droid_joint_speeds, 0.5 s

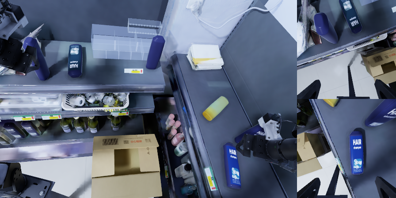R joints -26 79 77 -72 -6 -25, 266 -413 201, 29 -1 -96, 0 -100 1, 92. L joints 12 76 98 -84 6 10, 275 353 309, 46 0 -89, 1 -100 0, 92. Camera -1 2 698, 58 -4 -82, 21 -96 20

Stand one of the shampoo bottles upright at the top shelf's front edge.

[-0.14, 0.19, -0.22, 0.24, 0.04, -0.18, 0.00, 0.00, 0.00, 0.00, 0.00, 0.00, 0.00, 0.00]
